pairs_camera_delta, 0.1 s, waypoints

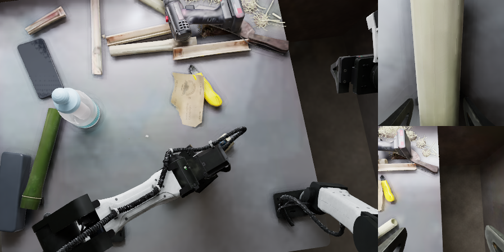R 343 -122 667, -7 -34 94, 99 -12 3, 94. L 25 113 926, 18 1 98, 66 74 -13, 64. Camera 949, 0 -17 -99

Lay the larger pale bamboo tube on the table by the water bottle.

R: position x=+0 y=+0 z=+0 | L: position x=-2 y=+0 z=+2 rotation rx=+0.5 ry=-0.1 rz=+0.1 grip=-36
